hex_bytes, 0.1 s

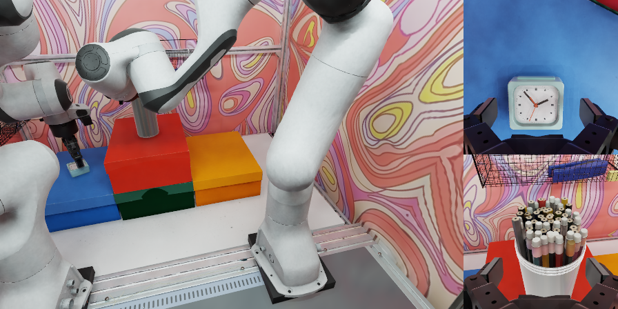R -300 263 794, -11 49 87, 99 1 12, 85. L -540 481 762, 2 100 1, 63 0 -77, 85. Camera 644, 0 52 86, 100 0 0

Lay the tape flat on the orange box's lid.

7DC83278D7F57A27E50488027FF7BF80080080000A
